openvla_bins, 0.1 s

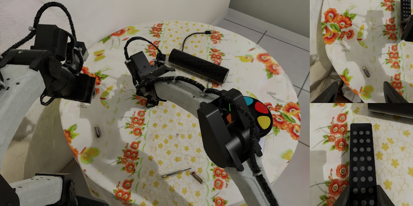R 4 -48 896, 11 -3 99, 97 22 -10, 40. L -204 -32 704, 11 15 98, 98 16 -13, 70. Camera 719, 0 -61 -80

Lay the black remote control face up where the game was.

128 128 128 128 128 127 69 128 128 128 128 128 128 191
